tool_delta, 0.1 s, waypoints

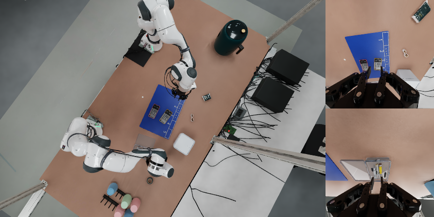R -145 1337 -250, -56 81 17, -31 -1 -95, 26. L 116 1188 235, -16 95 -26, 85 0 -52, 35. Camera 1423, 0 99 12, 100 0 0

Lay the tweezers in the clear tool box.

R450498439501499501499 L500501501500500500501
